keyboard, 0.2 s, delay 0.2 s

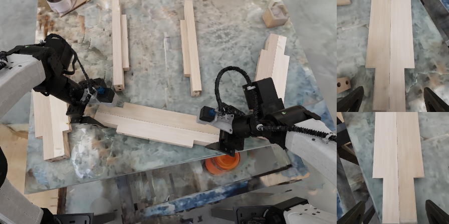R 139 642 189, -59 80 10, 20 2 98, 84. L -166 637 249, 60 79 -14, -20 -2 -98, 85. Camera 723, 2 93 36, 100 -3 0

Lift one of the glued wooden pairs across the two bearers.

R> f12 x1 L> f12 s1 x1
